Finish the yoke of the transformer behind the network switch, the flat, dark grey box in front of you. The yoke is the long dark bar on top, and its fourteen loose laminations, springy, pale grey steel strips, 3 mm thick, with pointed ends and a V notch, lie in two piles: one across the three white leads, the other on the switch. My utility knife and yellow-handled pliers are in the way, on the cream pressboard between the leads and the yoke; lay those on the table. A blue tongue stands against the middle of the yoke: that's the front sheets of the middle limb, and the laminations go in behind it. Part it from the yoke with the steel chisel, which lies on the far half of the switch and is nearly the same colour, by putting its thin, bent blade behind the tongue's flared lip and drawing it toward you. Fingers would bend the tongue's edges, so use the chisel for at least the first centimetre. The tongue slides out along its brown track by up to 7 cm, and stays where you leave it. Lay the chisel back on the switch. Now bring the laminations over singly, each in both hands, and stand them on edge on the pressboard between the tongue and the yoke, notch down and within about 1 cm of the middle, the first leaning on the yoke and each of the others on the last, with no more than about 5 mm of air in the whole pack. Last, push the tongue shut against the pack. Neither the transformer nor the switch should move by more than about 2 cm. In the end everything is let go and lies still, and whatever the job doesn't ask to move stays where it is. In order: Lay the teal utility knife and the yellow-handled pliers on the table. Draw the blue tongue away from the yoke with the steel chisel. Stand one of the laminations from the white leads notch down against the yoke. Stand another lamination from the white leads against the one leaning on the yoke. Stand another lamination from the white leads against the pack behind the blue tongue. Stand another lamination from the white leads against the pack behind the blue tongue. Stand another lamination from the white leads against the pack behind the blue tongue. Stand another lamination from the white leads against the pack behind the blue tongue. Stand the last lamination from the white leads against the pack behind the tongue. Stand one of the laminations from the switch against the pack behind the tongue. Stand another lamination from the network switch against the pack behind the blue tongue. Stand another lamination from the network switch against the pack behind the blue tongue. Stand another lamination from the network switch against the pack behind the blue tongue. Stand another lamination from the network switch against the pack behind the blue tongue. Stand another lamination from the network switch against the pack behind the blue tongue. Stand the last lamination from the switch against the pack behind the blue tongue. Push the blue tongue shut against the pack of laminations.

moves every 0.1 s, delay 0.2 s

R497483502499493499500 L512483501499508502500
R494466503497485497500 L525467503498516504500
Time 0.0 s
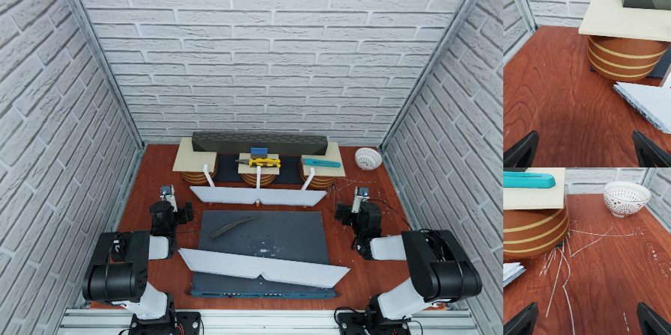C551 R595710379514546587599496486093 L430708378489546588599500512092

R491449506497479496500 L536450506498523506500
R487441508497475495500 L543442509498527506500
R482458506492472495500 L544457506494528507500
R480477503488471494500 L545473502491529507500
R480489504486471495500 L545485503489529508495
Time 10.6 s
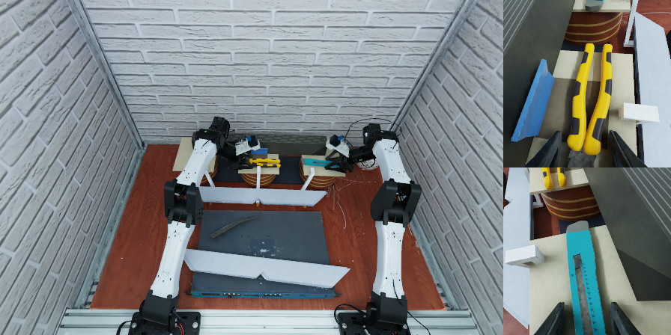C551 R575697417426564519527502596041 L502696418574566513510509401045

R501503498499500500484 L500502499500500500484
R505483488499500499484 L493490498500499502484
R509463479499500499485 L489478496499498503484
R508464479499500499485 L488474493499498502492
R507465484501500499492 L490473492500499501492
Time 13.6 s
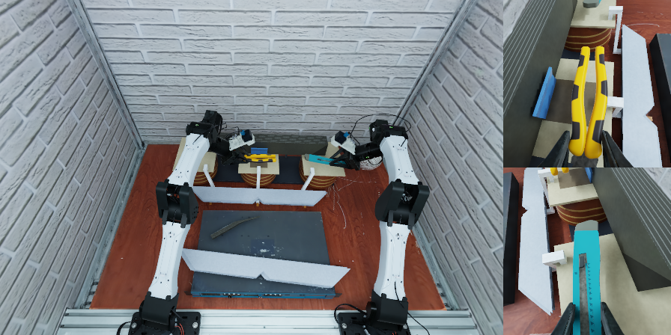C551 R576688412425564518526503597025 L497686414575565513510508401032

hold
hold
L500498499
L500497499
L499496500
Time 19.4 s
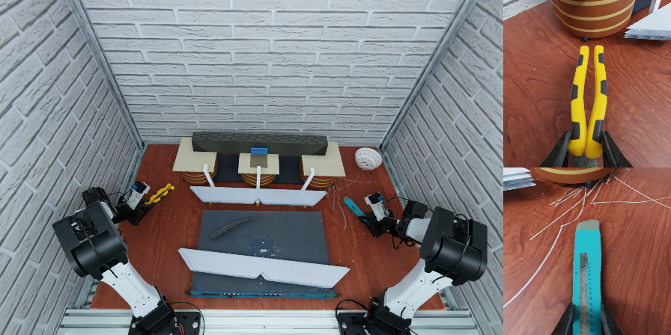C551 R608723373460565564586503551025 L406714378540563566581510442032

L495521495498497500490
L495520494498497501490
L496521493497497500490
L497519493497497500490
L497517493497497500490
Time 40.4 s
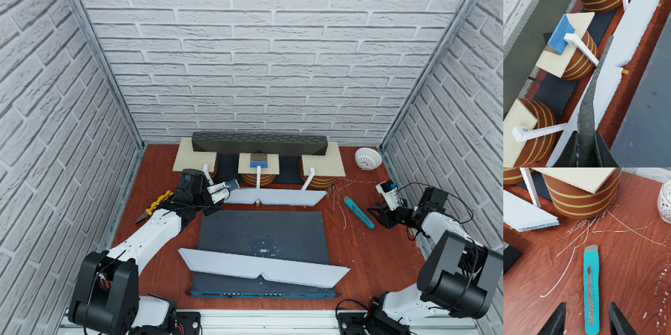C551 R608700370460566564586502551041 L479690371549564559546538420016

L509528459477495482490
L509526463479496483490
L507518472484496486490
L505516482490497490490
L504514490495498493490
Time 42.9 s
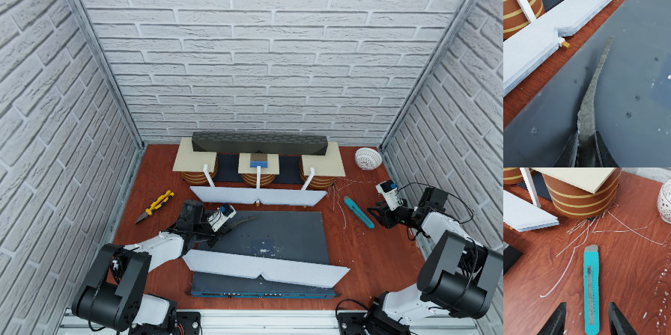C551 R608700370460566564586502551041 L483711354563565542556500417016

L499502498
L499502498
L499502498
L500502498
L500502498
L500502498
L499502498
R486496500499493497500 L499501498499500500519
R473492499497486494500 L499502498499500500519
R467489499495483492500 L500486500499501501516
R466485500496482490500 L499470504500501502500
R472486499496484490500 L499458507500502503500
R469487496495482490500 L500460521501507507513
R465485496495480489500 L499473529499513512513
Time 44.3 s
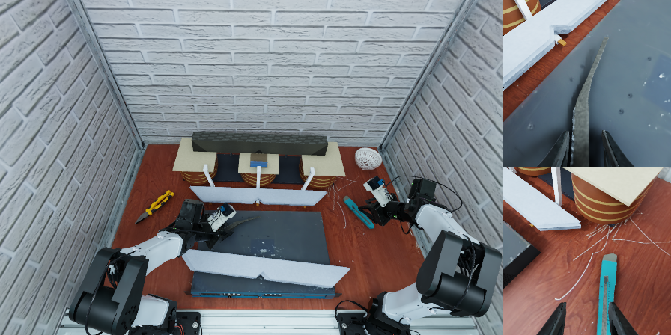C551 R596697370454572552574499567041 L483704355564566540555498416036

R459486498494478488500 L497491533496516516519
R457490498492478488500 L495503531495518518511
R471497497493485491500 L494507517496515514506
R473501499493487491509 L493505515497515513511
R470501502493487491509 L492504517498514514511
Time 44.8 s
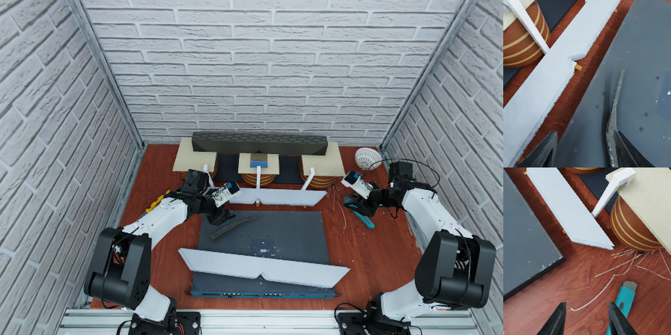C551 R581692372452579537554494584041 L484699368560575528541502409056

R468499506494486491505 L493502522499514513507
R464500510496486492514 L493502524499513513511
R466503511495488492514 L491504521498513514510
R464505514495488492507 L491504522498513514505
R473503511496491494500 L490505515498510512500
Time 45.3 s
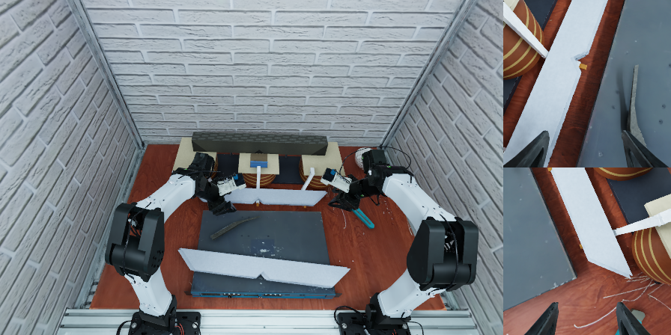C551 R568693375454586524538495592063 L484699376554582517526503403077

R474504510496492494513 L490506513498511512500
R473503511496492494513 L490506514497511513500
R464503516497489493508 L492504521497513514500
R471504510497491494500 L492505515498510512500
R472505508496492494500 L492509511497511512500
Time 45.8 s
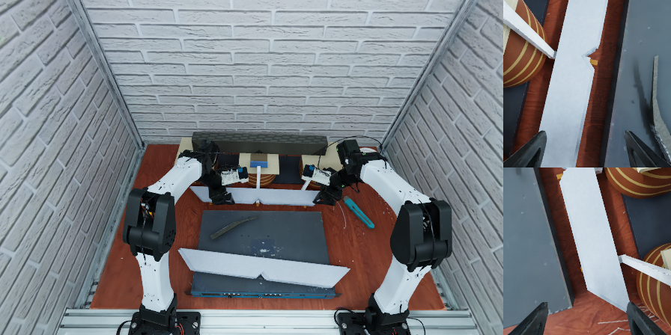C551 R555695382458589515525495597075 L484699384546588509513504401077

R473505509495491493500 L491513509496511512500
R465505515495489493500 L492515517496513513500
R472506508496491494500 L493514512496510511500
R477514501495492494496 L493521502496508509489
R484517498494493494500 L494525494496506507489
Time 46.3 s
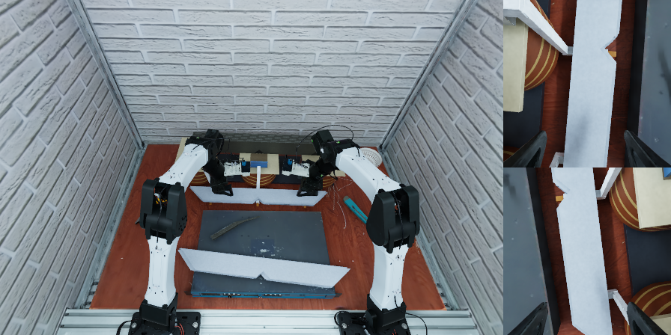C551 R541697390461592509513496599075 L483701393538592504503504400077

R483516504496493495500 L495527495498505506493
R484516503497494495500 L496527498498504505500
R491516497497495496494 L497521501499503504500
R496514496498497497494 L498514503500503503500
R499513497499498498500 L497511501500503503500
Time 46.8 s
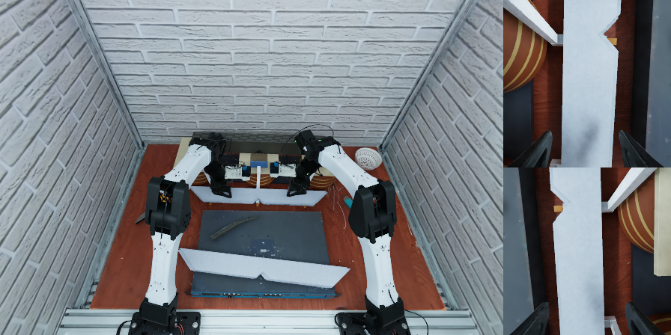C551 R535703391465594502506500600069 L482707392535594500499501400066

R500515497 L497511500500503503500
R499516497 L497511499499502503500
R499514498 L497510499499502503500
R498513498 L497508500499502503500
R499514498 L498507500499502503500
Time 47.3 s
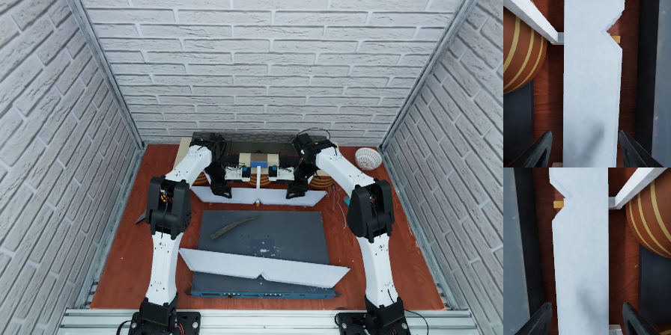C551 R535707391466594502506500600067 L481709392534594500498501400066

R499511498 L499503500
R498507498
R498505498 L501495501
R499506497 L501495501
R499505497 L500496500
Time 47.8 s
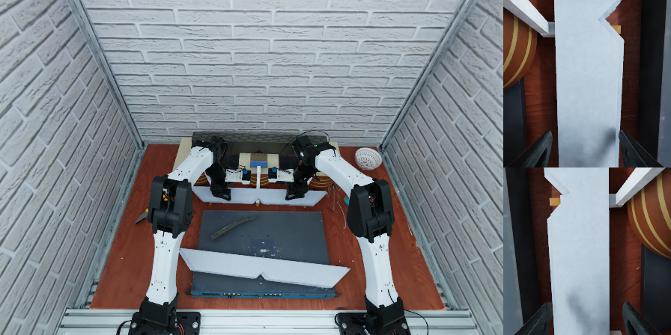C551 R535709391466594502506499600067 L481711392532595499496500400066

R499506496 L500497500
R499505496 L500498500
R499505496 L501498501
R499504497
R500503498
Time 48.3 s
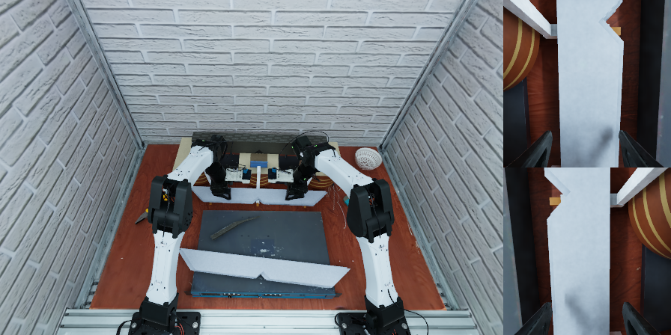C551 R535709391466594502505500600067 L481710392532595499496500400066

R501501498
hold
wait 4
R500502501 L500502500500499500500
R500505501499499500500 L500505500499498500500
R500506501 L500506500
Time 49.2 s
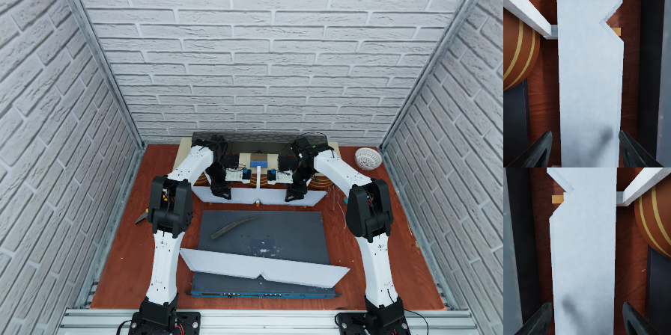C551 R535711390467594500504501600067 L481710392532595499496500400066

R500508501 L500509499
R500508502499500500500 L499511499497499500500
R500507502499500500500 L499514498496499500500
R500506502 L499513497496499500500
R500503502 L499511497497499500500
R500500503 L499508498
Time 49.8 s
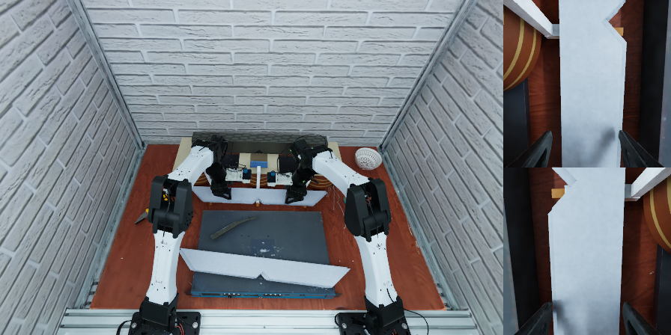C551 R535714389468595498503504600067 L481712392532595498497499400066

R500499503 L499507498
R500499503 L499508498
R500499503 L499507498
R499499503 L499507498
R499499503 L499507498
R499499503 L500506498
R500499503 L501504498
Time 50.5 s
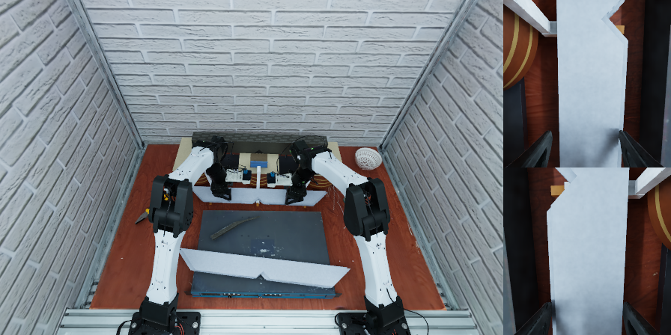C551 R535714389468595498503504600067 L481713392532595497497498400066

R500498503 L501502499
R499498503
R499498502
R499498502
R499498502
R499498502
R499498501
hold
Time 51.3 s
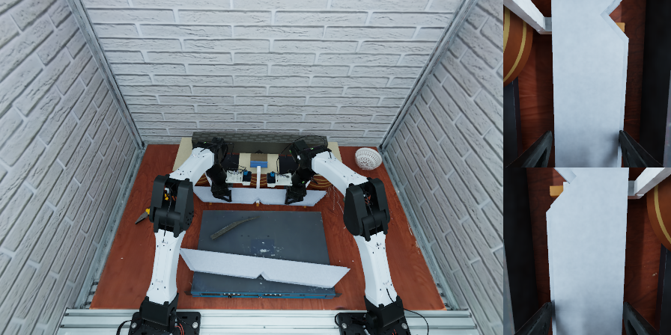C551 R535714390468595498503503600067 L481714391532595497498497400066

hold
hold
hold
R500500498499500500475 L500499500500500500475
R500500499499500500475 L500499500500500500475
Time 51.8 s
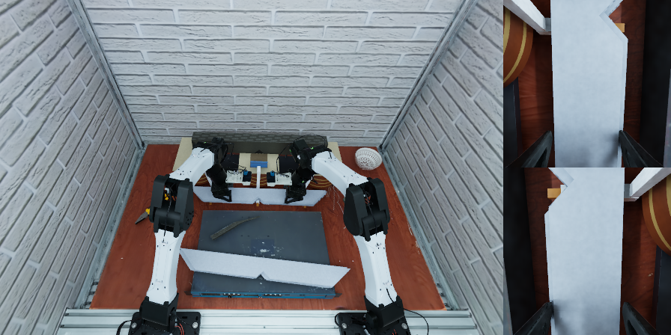C551 R535714390468595499503502600063 L481714391532595497498497400063

R500500499499500500484 L500499500500500501484
R500500499499500500484 L500499500500500501484
R500501499499500500484 L499499500500500501484
R500491495 L498489497
R500480492 L498479494
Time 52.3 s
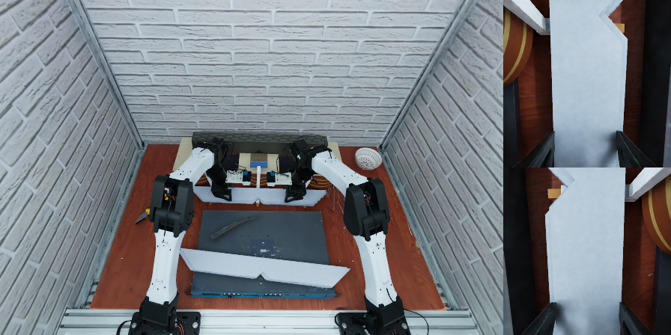C551 R535714390468595499503502600059 L481714391532595497498497400059

R500473484 L498472486
R501468479 L498464481
R501470483 L498466484
R501472487 L498470489503500500490
R501479493 L498479495503500500490
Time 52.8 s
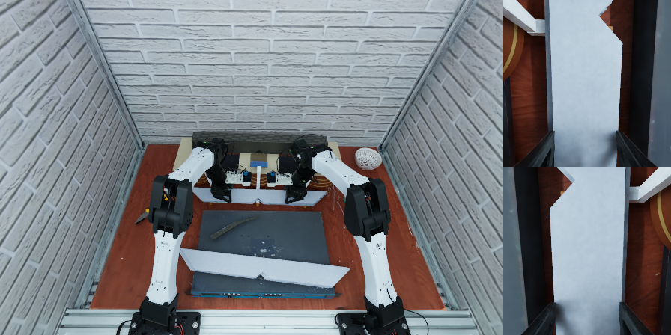C551 R535709386468595496503505600059 L481709387532595494498495400059

R501487494 L498486496
R501488494 L499487497
R501488494 L499487497
R501488496 L498487498
R501490498 L498488499
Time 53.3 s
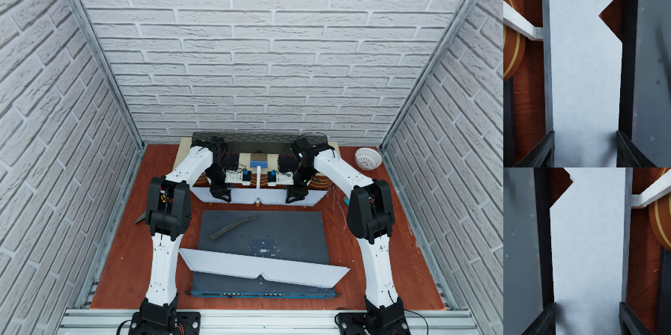C551 R535707385467594496503505600059 L481707386532595495498495400059

R500494499 L499493501
hold
R501504500 L499503501
R501504500 L499503501
R500503501 L499503502
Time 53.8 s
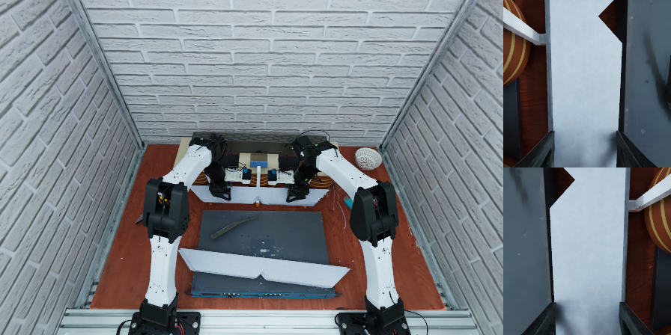C551 R535704384467594498503503600059 L481704386532595496498497400059

R500503501 L500503502
R501502501 L500503502
R501502501 L500503502
R501502501 L500503502
R501502501 L500502502
R501502501 L500502501
R501502500 L500502501
R501492500508500499490 L500492501508500500490
R501481500515501499490 L500481501516501500490
R500472501523501499490 L499472501523501500490
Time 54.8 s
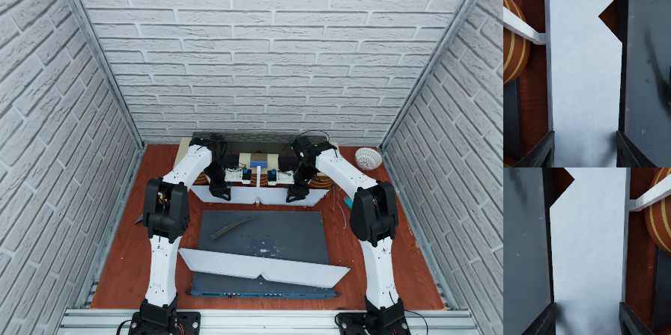C551 R535706384468595499503502600059 L481705385532595497497498400059

R499461508529501499490 L499459508530500499490
R499461515533500500490 L499458514533500499490
R499467517533500499490 L499465516533500499490
R500474517532501499490 L499472516532500500490
R499475518532501499490 L499473516532500500490
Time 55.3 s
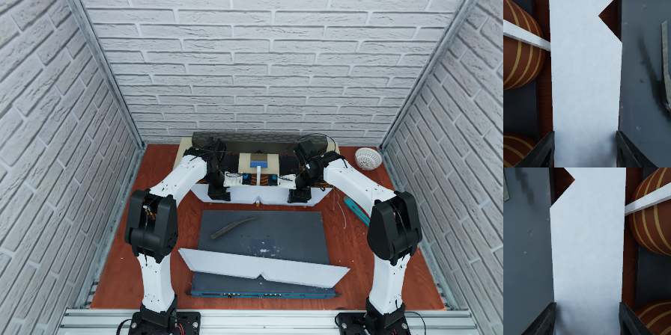C551 R535696381469592524503476597059 L482696383533592522497524403059

R499472518532501499490 L499469518533500500490
R499468520534500499490 L500466519534500499490
R499465521535500499490 L500463521535500499490
R499465521535500499490 L500462521536500499490
R499463522536500498490 L500461522536500499490
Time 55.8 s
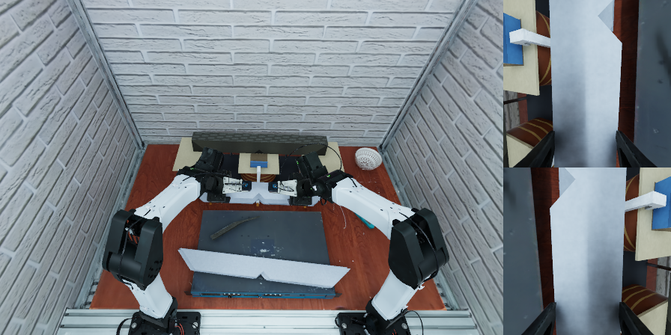C551 R535692381470579553503445584059 L482691383533579551497554416059

R499461522536501498490 L500459522536500500490
R499459523537501498490 L501456524537500500490
R500456525537501498490 L501453524537500499490
R500453529537500498490 L501450529538500499490
R500449533537500498490 L501447533538500499490
